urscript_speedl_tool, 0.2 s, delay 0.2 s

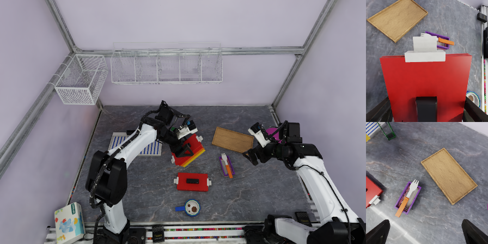R 310 692 423, -38 76 53, 81 0 58, 94. L 29 720 446, 71 70 1, 26 -25 -93, 84. Camera 894, 1 77 64, 100 -1 0

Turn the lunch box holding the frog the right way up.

speedl(in_tool([0.003, 0.001, -0.002, -0.01, 0.02, 0.01]), a=5) # right
rq_move(0) # right
speedl(in_tool([-0.036, -0.087, 0.126, 0.30, -0.86, 0.56]), a=5) # left
rq_move(61) # left
